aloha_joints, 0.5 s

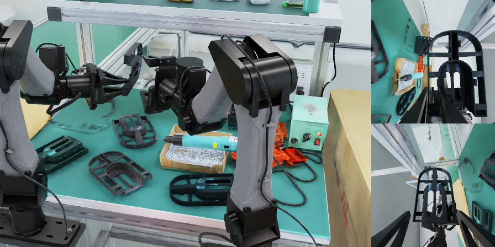R joints 36 92 37 57 -13 97, 344 73 224, 66 75 3, -8 11 -99, 91. L joints 10 86 34 35 65 -75, 359 142 185, 55 -82 -14, 9 -11 99, 22. Camera -602 -235 664, 84 19 -50, 22 -98 0
[0.170, 1.494, 0.601, 0.603, 1.133, -1.312, 0.24, 0.636, 1.599, 0.647, 0.988, -0.221, 1.698, 0.99]

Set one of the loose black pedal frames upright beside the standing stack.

[0.170, 1.494, 0.601, 0.603, 1.133, -1.312, 0.11, 0.675, 1.658, 0.720, 0.958, -0.171, 1.703, 0.81]
